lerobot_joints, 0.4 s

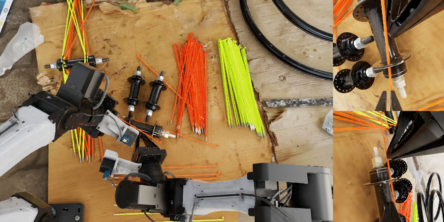R joints 85 132 75 14 64 -27, 194 116 49, 92 25 -30, 37 -32 87, 1. L joints -30 81 44 -30 11 98, 249 180 59, 23 -36 -90, -71 57 -41, 7. Camera 4 54 802, 32 -1 -95, -3 -100 0
{"right_j1.pos": 84.8, "right_j2.pos": 132.1, "right_j3.pos": 75.3, "right_j4.pos": 14.4, "right_j5.pos": 64.0, "right_j6.pos": -27.3, "right_grip.pos": 1, "left_j1.pos": -30.0, "left_j2.pos": 81.4, "left_j3.pos": 44.3, "left_j4.pos": -30.0, "left_j5.pos": 11.4, "left_j6.pos": 97.8, "left_grip.pos": 8}

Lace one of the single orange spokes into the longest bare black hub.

{"right_j1.pos": 84.8, "right_j2.pos": 132.1, "right_j3.pos": 75.3, "right_j4.pos": 14.4, "right_j5.pos": 64.0, "right_j6.pos": -27.3, "right_grip.pos": 0, "left_j1.pos": -29.9, "left_j2.pos": 81.3, "left_j3.pos": 44.2, "left_j4.pos": -29.9, "left_j5.pos": 11.4, "left_j6.pos": 97.9, "left_grip.pos": 0}
